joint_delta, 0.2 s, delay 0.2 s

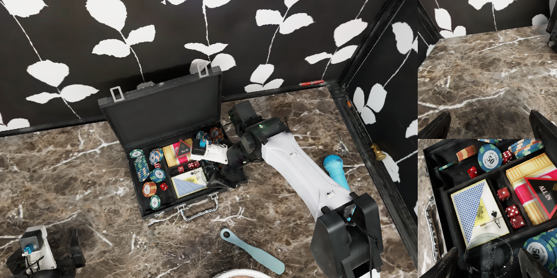R joints 15 147 129 -60 -37 -55, 492 -70 46, 1 63 -78, 96 -22 -17, 72. L joints 1 91 21 46 -4 8, 386 324 78, 91 9 -41, 3 -99 -15, 92. Camera 211 -9 766, 47 -9 -88, -19 -98 0

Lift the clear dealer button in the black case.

R501503493507518494499
